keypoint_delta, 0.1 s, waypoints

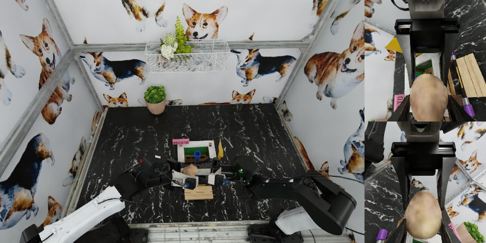R 42 681 325, -100 -4 6, 7 -67 74, 44. L 8 670 317, 74 53 41, -7 68 -73, 48. Camera 891, -1 76 64, 100 1 0

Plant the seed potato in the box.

R502501499498511487500488513 L499500500504469533497529468
